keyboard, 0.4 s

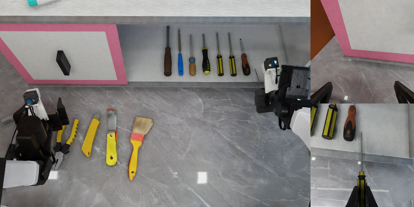R 331 791 391, 5 81 58, 99 -11 8, 13. L -347 795 364, -21 34 92, 98 7 20, 96. Camera 879, -1 91 42, 100 1 0

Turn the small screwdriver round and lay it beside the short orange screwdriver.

R> a4 f1 w51 x13
